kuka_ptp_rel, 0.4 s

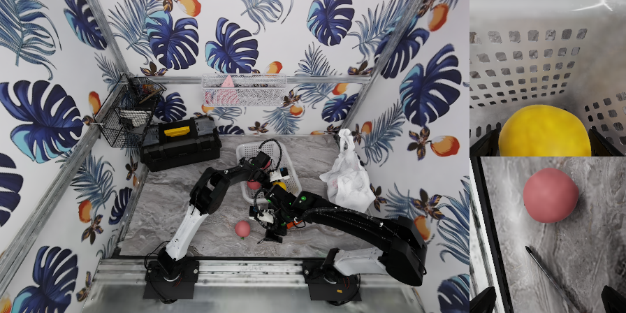R joints 52 75 52 -49 -12 -25, 141 -65 103, 1 37 -93, 98 -18 -6, 94. L joints -41 138 105 -23 43 37, 353 -150 40, -14 -77 -62, -99 8 13, 82. Camera -142 59 878, 64 1 -77, 1 -100 0

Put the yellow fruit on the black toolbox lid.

R: GRIP(94.0)
L: PTP_REL {A1 -0.01, A2 -0.20, A3 -0.45, A4 0.53, A5 -0.04, A6 -0.40}
L: GRIP(70.5)
